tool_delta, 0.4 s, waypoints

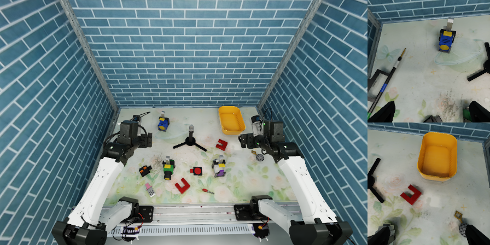R 337 638 432, -10 70 71, 99 -3 16, 92. L -212 630 427, 0 68 74, 100 3 -3, 92. Camera 877, 1 77 64, 100 -1 0

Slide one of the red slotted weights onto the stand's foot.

R487496475500473506500 L485516475493471503500
